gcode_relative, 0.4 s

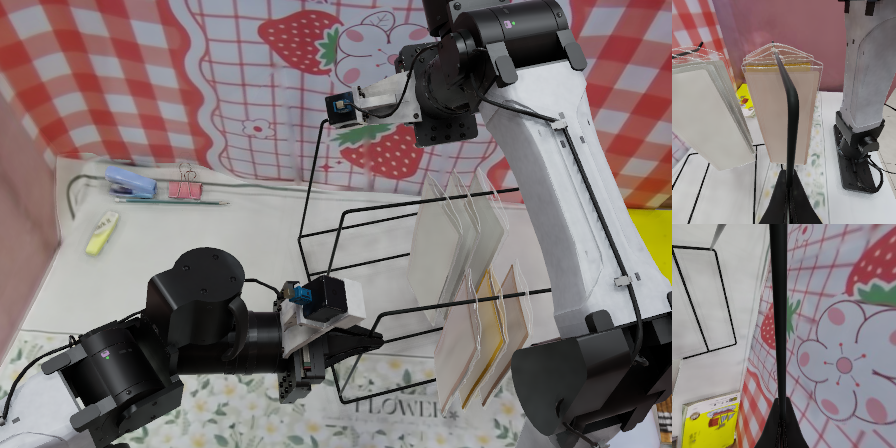R 403 -88 316, 53 19 -82, 80 22 56, 3. L 141 -48 254, 19 -94 -30, -98 -18 -7, 4. Camera -87 -29 803, 56 4 -83, 7 -100 0

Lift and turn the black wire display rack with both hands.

T1 G91 G1 X0.4 Y-4.4 Z-17.9 A-0.1 B-0.6 C-3.2 S0.0
T2 G91 G1 X7.4 Y8.6 Z-13.6 A-1.1 B-0.9 C-0.2 S0.0
